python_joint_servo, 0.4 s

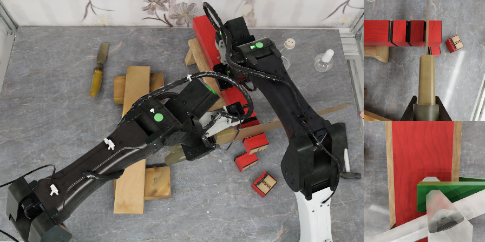R joints 21 130 122 -62 1 2, 487 -117 124, 31 11 -94, 33 -94 0, 50. L joints -49 106 102 -59 11 19, 277 -54 208, 16 -45 -88, -94 -34 0, 24. Camera -1 -1 958, 40 1 -92, 1 -100 -1
right.servo_j([0.371, 2.269, 2.131, -1.085, 0.009, 0.031])
right.gripper.move(0.050)
left.servo_j([-0.863, 1.853, 1.784, -1.023, 0.186, 0.335])
left.gripper.move(0.024)

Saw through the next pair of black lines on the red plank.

right.servo_j([0.370, 2.279, 2.124, -1.079, 0.010, 0.034])
right.gripper.move(0.009)
left.servo_j([-0.828, 1.744, 1.552, -0.999, 0.180, 0.385])
left.gripper.move(0.000)
